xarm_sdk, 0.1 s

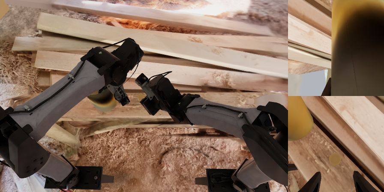R 302 28 68, 48 51 -72, 73 -68 1, 56. L 339 173 185, 49 39 -78, -60 80 2, 11. Camera -8 -5 763, 41 6 -91, 2 -100 -5
right.set_servo_cartesian([302.2, 27.5, 67.8, 179.5, -44.0, 47.3])
right.set_gripper_position(518)
left.set_servo_cartesian([339.1, 173.5, 184.6, 178.3, 38.9, -143.8])
left.set_gripper_position(98)

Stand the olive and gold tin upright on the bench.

right.set_gripper_position(514)
left.set_gripper_position(0)
